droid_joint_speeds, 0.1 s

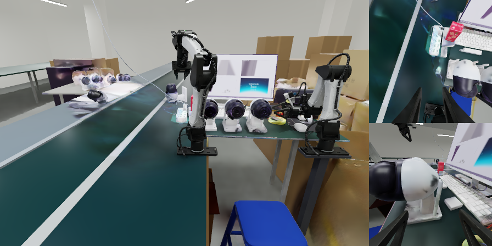R joints -6 103 27 55 -81 -22, 307 -176 118, 25 97 -5, 97 -25 3, 93. L joints 23 77 103 -86 7 12, 260 400 321, 52 10 -85, 16 -99 -2, 38. Camera -857 344 489, 93 3 -37, 3 -100 0

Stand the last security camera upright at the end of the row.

[-0.02, -0.10, 0.02, -0.06, 0.00, -0.04, 0.00, 0.00, 0.00, 0.00, 0.00, 0.00, 0.00, 0.60]
